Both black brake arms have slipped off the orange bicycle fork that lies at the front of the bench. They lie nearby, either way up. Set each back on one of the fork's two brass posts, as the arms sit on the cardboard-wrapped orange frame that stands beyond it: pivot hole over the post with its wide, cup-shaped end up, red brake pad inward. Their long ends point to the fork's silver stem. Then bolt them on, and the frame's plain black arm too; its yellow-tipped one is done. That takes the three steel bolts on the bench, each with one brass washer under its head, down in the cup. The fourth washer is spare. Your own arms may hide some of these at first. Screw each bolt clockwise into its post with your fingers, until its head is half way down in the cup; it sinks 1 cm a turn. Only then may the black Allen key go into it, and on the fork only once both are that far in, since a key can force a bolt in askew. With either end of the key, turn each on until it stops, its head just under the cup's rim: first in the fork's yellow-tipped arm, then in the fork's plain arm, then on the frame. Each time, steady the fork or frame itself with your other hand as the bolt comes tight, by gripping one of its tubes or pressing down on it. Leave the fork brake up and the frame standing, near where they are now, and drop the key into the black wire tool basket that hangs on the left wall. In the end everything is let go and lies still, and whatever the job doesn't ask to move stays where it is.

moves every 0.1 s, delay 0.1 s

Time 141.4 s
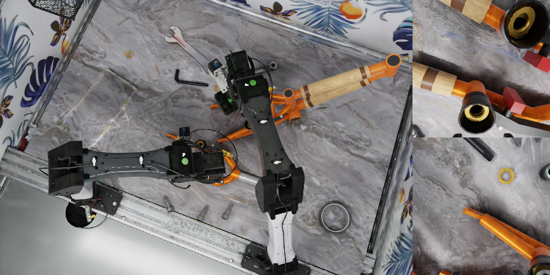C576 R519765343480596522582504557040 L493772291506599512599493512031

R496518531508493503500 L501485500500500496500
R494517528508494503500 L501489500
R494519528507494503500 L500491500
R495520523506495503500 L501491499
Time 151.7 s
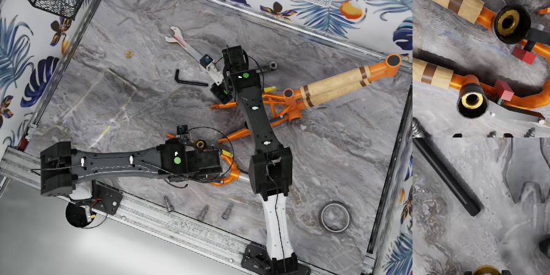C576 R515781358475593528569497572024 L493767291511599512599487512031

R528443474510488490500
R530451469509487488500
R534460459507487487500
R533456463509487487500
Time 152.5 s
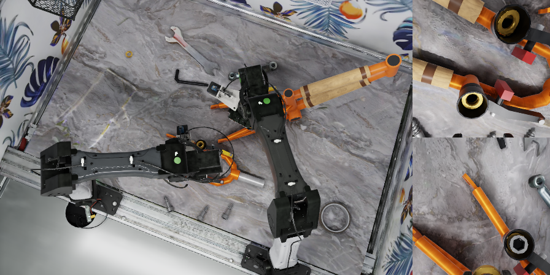C576 R528759335484593532544478587024 L493767291511599512599487512031

R521478478506493492500
R519484482504494493500
R518490484502495493500
R517493486501496494500
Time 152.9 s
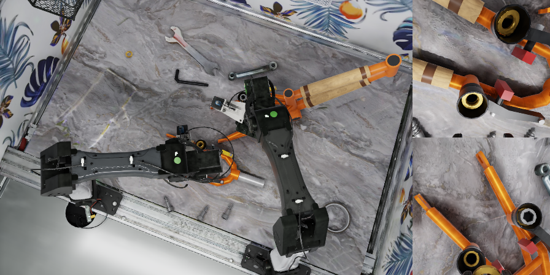C576 R532756329487594533536473590024 L493767291511599512599487512031

R514495490500498495500
R512495494501499496500
R510496496500500497500
R510498497
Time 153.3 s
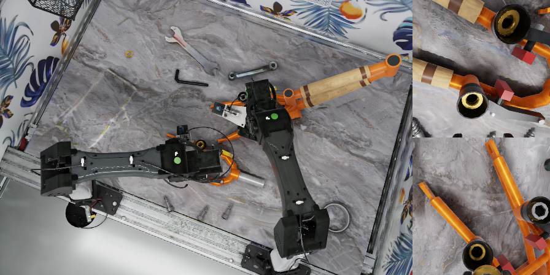C576 R533758326489595530530474592024 L493767291511599512599487512031

R509499498499501498500
R509502498499501498500
R509503498498502498500
R509502498498502498500
R509501499499502498500
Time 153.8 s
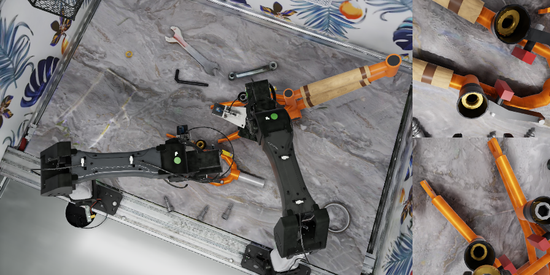C576 R533759326490595530530474592024 L493767291511599512599487512031

R509500499
R509499499
R509499499
R509499499
R509499498
R508499498
R505499498
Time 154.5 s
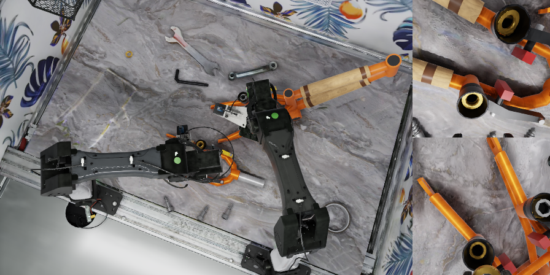C576 R535760326491595529531475592024 L493767291511599512599487512031

R503498498
R503498498
R502498498
R503498498
R502498498
R502498498
R502498498
R502498498
R502498498
R502498498
R502498499
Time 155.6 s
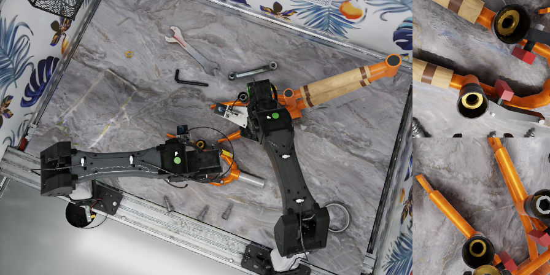C576 R535760326491595529531475592024 L493767291511599512599487512031

R502498499
R501498499
R501501500499500500500
R501504501
R500509502497500499500
R500514503496500499500
R500513504496500499500
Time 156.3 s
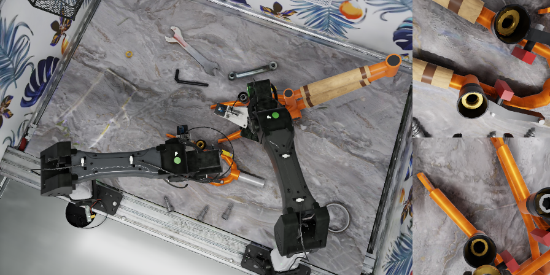C576 R536761325492596527531476592024 L493767291511599512599487512031

R499509504
R499505504499500500500
R499501504
R499503504
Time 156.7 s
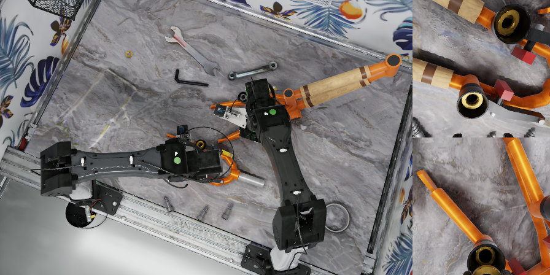C576 R536765325493597523531480593024 L493767291511599512599487512031

R499505504499500500500
R499506504
R499508504498500500500
R499505504
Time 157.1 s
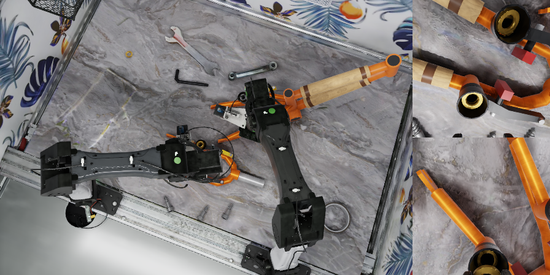C576 R536767325493597522530481593024 L493767291511599512599487512031

R499502504
R499499504
R499498504
R499498504
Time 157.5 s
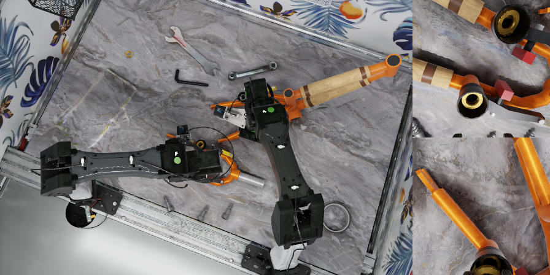C576 R536768325494598520530483594024 L493767291511599512599487512031

R499498504
R499498504
R499498504
R500498503
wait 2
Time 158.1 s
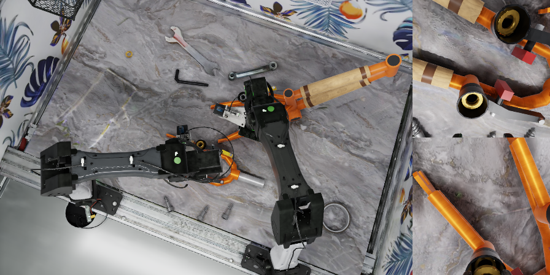C576 R535768326493598521530482594024 L493767291511599512599487512031

hold
hold
R499500500500499500514 L494502495497498500495
R499500499500500500508 L488503489494497501495
R499495499501500500500 L478506479489494501493
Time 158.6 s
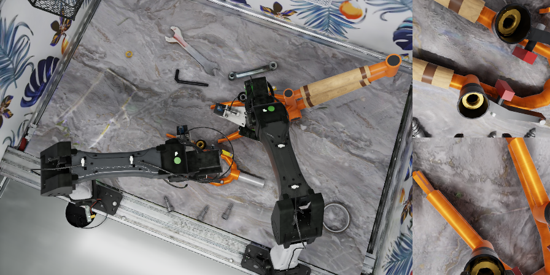C576 R536768327493597521531482593028 L493767291511599512599488512029

R499490499503500500500 L471504472485492501500
R500488499503500501500 L473502473485492500500
R499478496506499501500 L473502471484491501500
R498468494509498501500 L471505468483491503500
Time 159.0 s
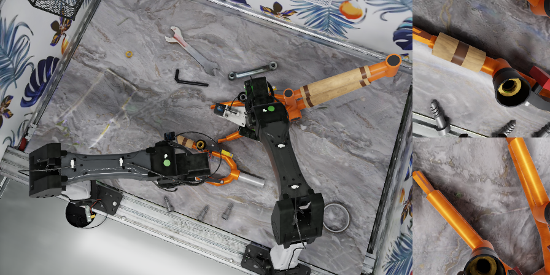C576 R536768327493597521531482593032 L485770285509600500598491520023

R498465493510498501500 L473505471485492503500
R495464481512493499508 L477509473486492503500
R492470470512489497508 L480512476487493502500
R490479470510489497505 L486511480490494502500
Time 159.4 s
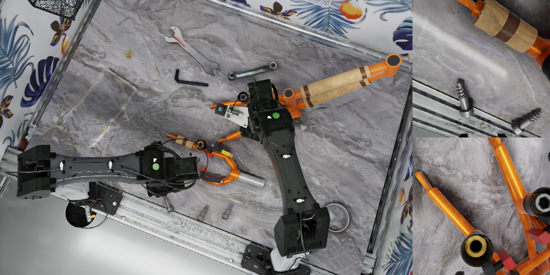C576 R536759324492595530529474592037 L477773277506599488596497528023

R487478470512487496500 L494513485493496500500
R486479470513486495500 L502516488496497498500
R487482468512486495500 L503518490497498498500
R486479467513485495500 L504512493498498499500
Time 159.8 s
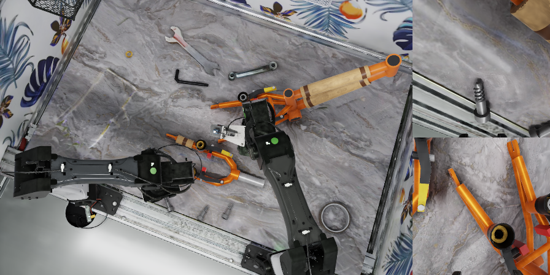C576 R532754313491593537515465592039 L473778274504598483595501531023

R487478466514485495500 L505505496
R489482468513486494500 L504502497
R488481467514486494500 L501502497
R489481466514486494500 L500502497
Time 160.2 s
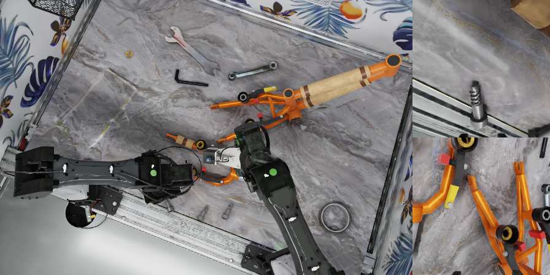C576 R528747302488588545499454589040 L474780273507598483595499532023

R490484468513487494500 L499502497
R490483467513487494500 L499502497
R491484465512487494500 L499502497
R492488466511488494500 L499502497
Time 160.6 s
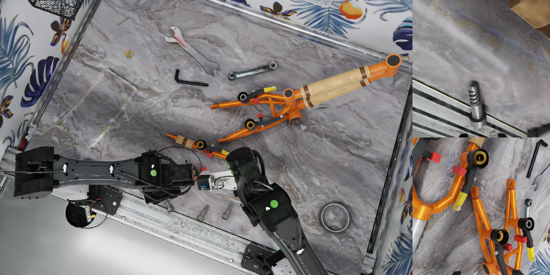C576 R523741291484582554483444581040 L475780273507598483595499532023

R494487464511488493500 L499502497
R495488465511489493500 L499502497
R495490467510489493500 L499501497
R501495479507494494500 L499500498
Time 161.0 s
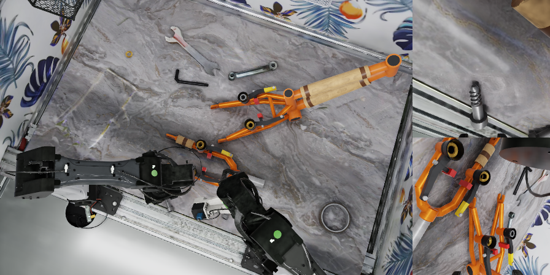C576 R518736281478578559469437571040 L474780273506598482595500532023

R503497484506497495500
R503498486506497495500
R500496484506496497500
R502495486506498498500
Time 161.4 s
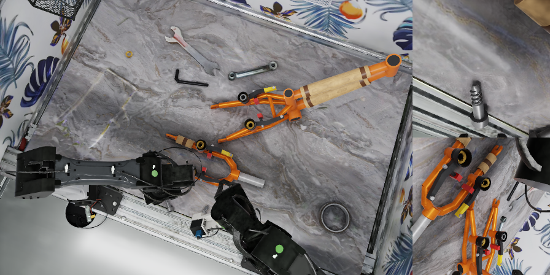C576 R516734274476575562458435563040 L474780273506598482595500532023

R503496489505499499500
R503496491505500499500
R503496492505500500500
R502495492505500501500
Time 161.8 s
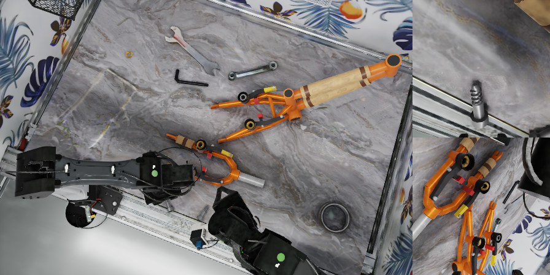C576 R515733270475574563454434559040 L474780272506598481595500532023

R502494493505500501500
R502495495504501501500
R503496497503502501500
R504496500503502502500
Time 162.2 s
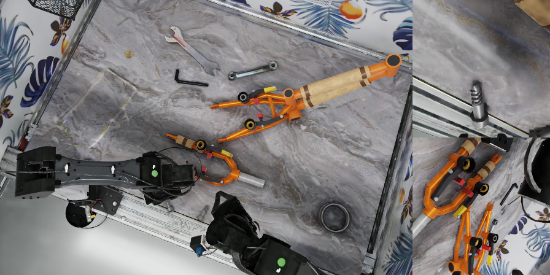C576 R514732267474572564451433556040 L474780272506598481595500532023

R503496500503502502500
R502495500503502503500
R502495500503502503500
R502496500502502503500
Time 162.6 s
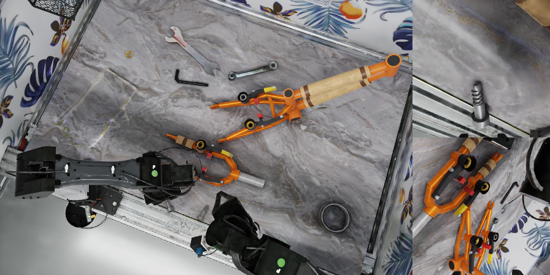C576 R515732267475572564450433556040 L474780272506598481595501532023

R502496500502502503500
R502496500502501503500
R502495500503501503500
R501495500503501503500
R501496500503501503500
R501496501503501503500
R502496500502501503500
R501496500502501503500 L500505499
R501496500503501503500 L500509497500498499500
R501496500503501503500 L501517496500497499500
R501496500502501503500 L501521496500495499500
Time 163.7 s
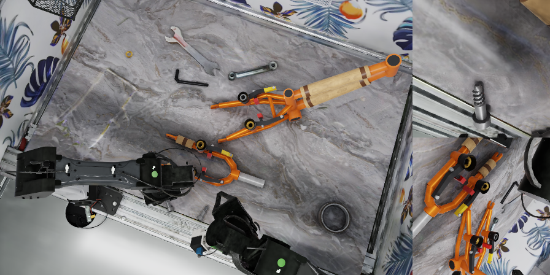C576 R515732267475572564451433556040 L474781272506598481595501532023

R501496500502501503500 L504521497500495498500
R501496500503501503500 L505514498500496498500
R501496500503501503500 L506512499500497498500
R501496500502501503500 L506511499500497498500
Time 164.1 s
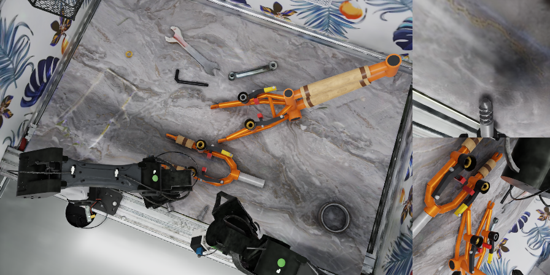C576 R515732267475572564451433556040 L473787271506598481593502536023

R501496500502501503500 L504513499
R501496500503501503500 L502513498
R501496500503501503500 L503512499
R501496500502501503500 L503512499
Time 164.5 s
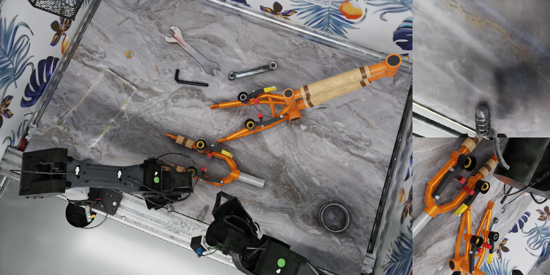C576 R515732267475572564451433556040 L474789270506598481593501538023

R501496500502501503500 L503511499
R501496500503501503500 L502509500
R501496500503501503500 L502506500
R501496500502501503500 L501504501
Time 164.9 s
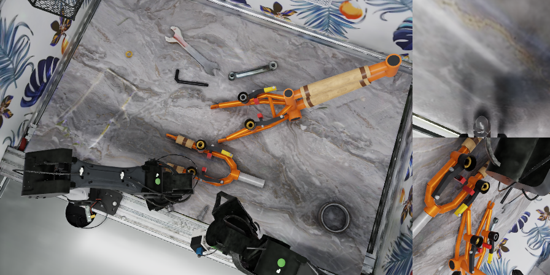C576 R515732267475572564451433556040 L474791270507598481593501538023

R501496500502501503500 L501504501
R501496500503501503500 L500504501
R501496500503501503500 L500504501
R501496500502501503500 L500504501
R501496500502501503500 L500504501
R501495500503501503500 L500504501
R501496500503501503500 L499504501
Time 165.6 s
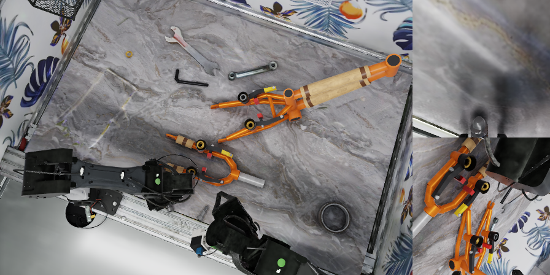C576 R515732267475572564451433556040 L475792270507598481592500538023

R501496500502501503500 L500502501
R501496500502501503500
R501496500503501503500
R501496500503501503500
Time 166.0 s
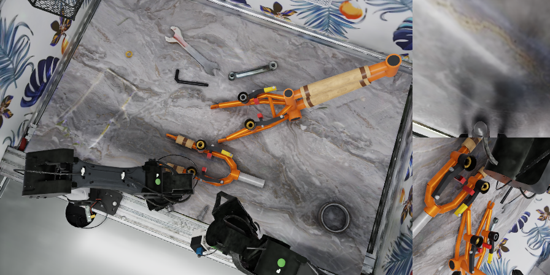C576 R515732267475572564451433556040 L474792270507598481592501538023

R501496500502501503500 L500500500500499499477
R501496500502501503500 L500500500500499500477
R501496500502501503500 L500500500500499500489
R501496500502501503500 L500500500500500500488
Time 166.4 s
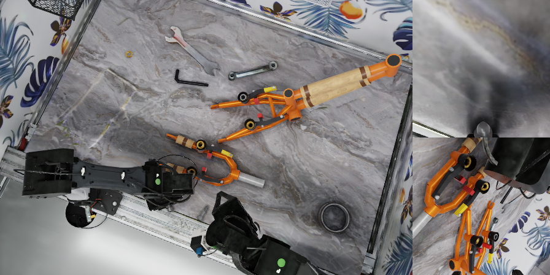C576 R515732267475572564451433556040 L475792270507598481592500539012

R501496500503501503500 L500500500500500500488
R501496500502501503500
R500497501502501502500
hold
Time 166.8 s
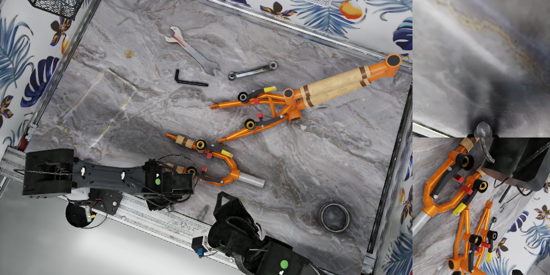C576 R515731267474571565452432555040 L475792270507598481592501539012

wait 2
L500494500
L500487500
L502474501499500499490
L504460502
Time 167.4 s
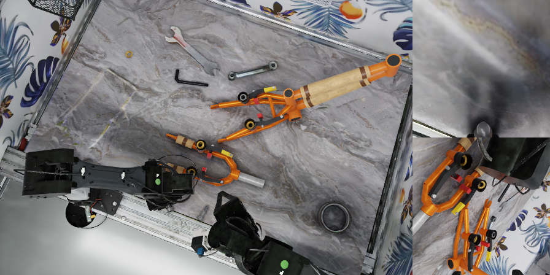C576 R515731267474571566452431555040 L474792269506598481592502539012

L515452506495499493490
L519451509491499491490
R501502499 L514464509491499494490
R501502499 L517467508489501493490
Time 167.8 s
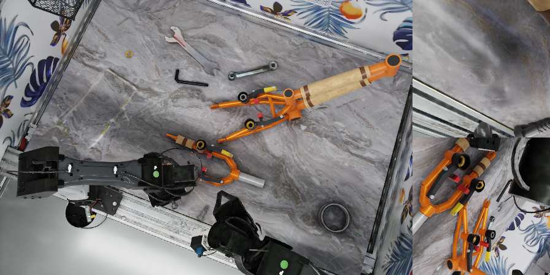C576 R515731268474570566453431555040 L479781271512597478591498541012

L521466507487502491490
L525466509486501489490
L528466510486502488490
L528465509485502487490
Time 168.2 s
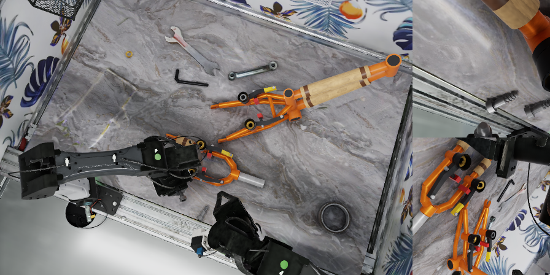C576 R515731267474570566453431555040 L485773276520593469590495544012

L528466508485502488490
L529463508485502487490
L530462508484502486490
L528463508485501486490
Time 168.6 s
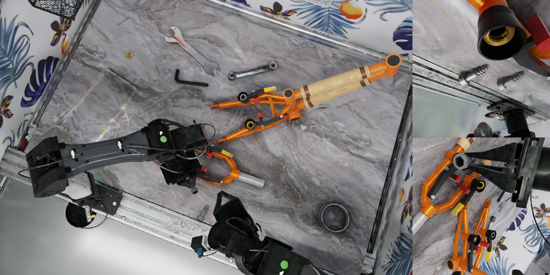C576 R515731267474570566453431555040 L493765280530586458588492546012

R499505504 L526465508485501487490
R497508508 L523467506486502488490
R496510510 L521470505488502489490
R495507510 L518473504489501489490
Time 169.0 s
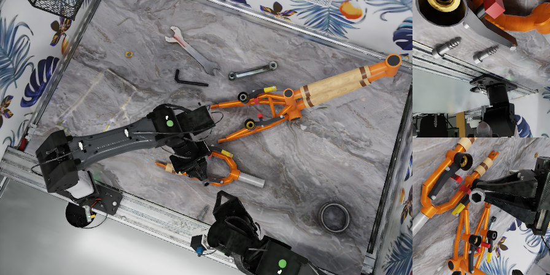C576 R515733268475570567453431555040 L503756284539575447586489549012

R494505507 L513477502491501491490
R493506507 L510483501493501492490
R493507507 L508487501495501493490
R493508508 L507490501497501494490
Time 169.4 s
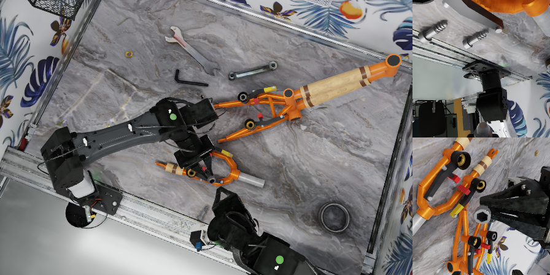C576 R515734270475570567454430555040 L506753285543570443586489550012

R493507508 L506492502497501495490
R493507508 L506493503497501495490
R493507507 L507494504498501494490
R494506506 L507493504498501494490
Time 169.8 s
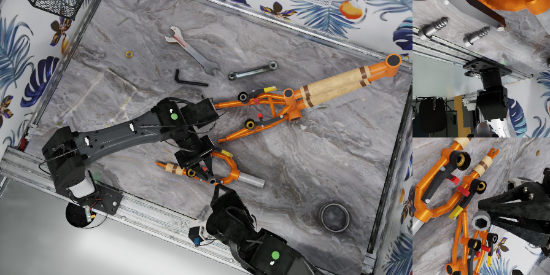C576 R514737273475570567454431555040 L506753285543569441586490550012

R495504504 L506492503498501494490
R496502502 L505492502498501494490
R497501501 L505491502499501494490
R497502501 L505491502499500495490
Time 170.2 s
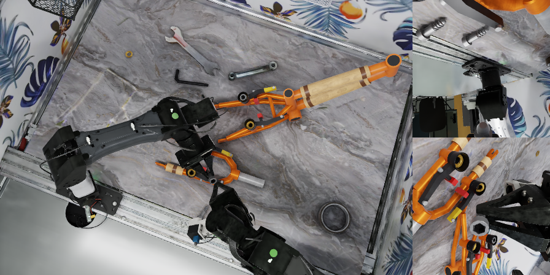C576 R513738274475569567454430555040 L506753285543568440586490550012

R497502501 L504492502499500495490
R497502501 L504492502499500495490
R498502501 L504492502499501495490
R498502501 L503492502499501496490
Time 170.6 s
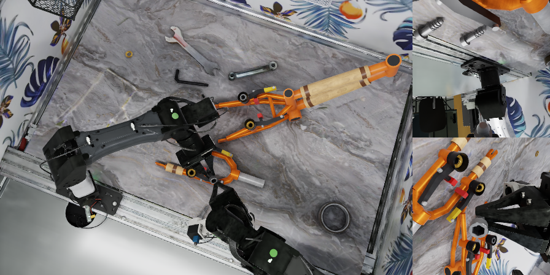C576 R513738274475569567454430554040 L507753285544568441586489550012

R498501501 L503492502498501496490
L503492502498500496490
L503492502498500496490
L503492502498500496490
L503492502498501496490
L503492502499501496490
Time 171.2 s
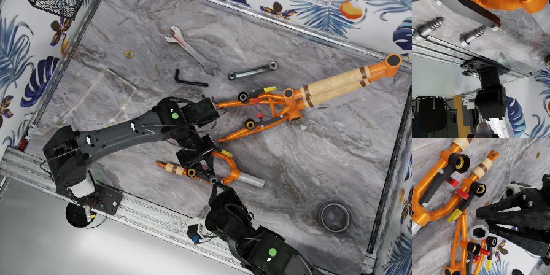C576 R513738274474570567453431554040 L507753285544568441586489550012

L503493501499501496490
L503493501499501496490
L503493501499501496490
L503493501499501497490
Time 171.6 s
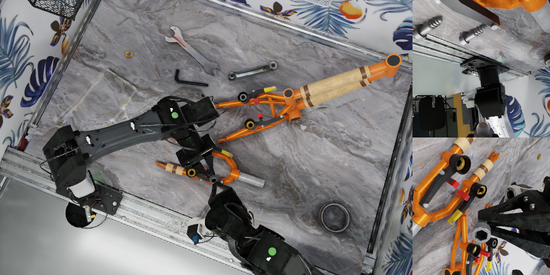C576 R512738274474570566452431555040 L507753285544567440586489550012

L502494501499501497490
L502494501500500497490
L503493501500500497490
L502494501499500497490
L502494501500501497490
L502494501500501497490
L502494501500500497490
L502494502500500497490
L502494502500500497490
L502494502500500497490
L502494502500500497490
L502494502500500497490
L502494502500500497490
L502494501500500497490
L502494501500500497490
L502494500500501497490
L502494500
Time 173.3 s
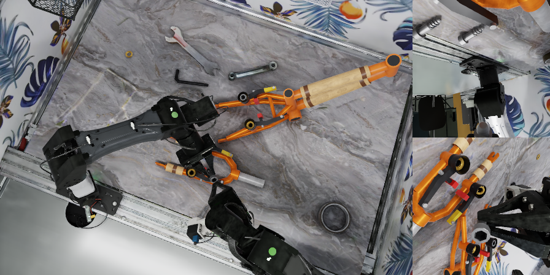C576 R512738274474570566452431554040 L507753286545566440586488550012

L502494500
L502494500
L502495500
L502495501
L502495501
L501495501
L502495501
L502495500
L502495500
R499504502 L502495500
R498507505500501501500 L502495500
R496514509501502501500 L502495500
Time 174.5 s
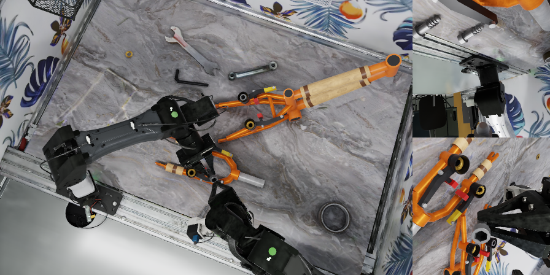C576 R512738274474570567453431555040 L507753286545566440586488550012

R495520511 L501496500
R495522510 L501497500
R495519509500500500500
R494515508
